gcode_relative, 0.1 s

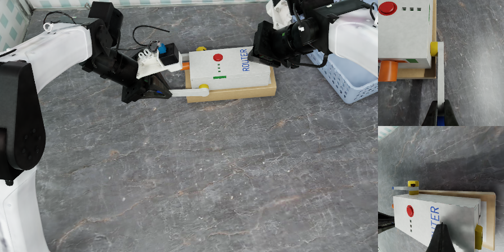R 494 -49 101, 33 54 -77, 6 -83 -56, 0. L 425 141 67, 3 -65 -76, -100 -8 4, 8. Camera -1 5 713, 47 11 -88, 6 -99 -9

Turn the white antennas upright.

T2 G91 G1 X-0.1 Y-2.1 Z1.6 A0.7 B0.3 C-0.1 S6.1
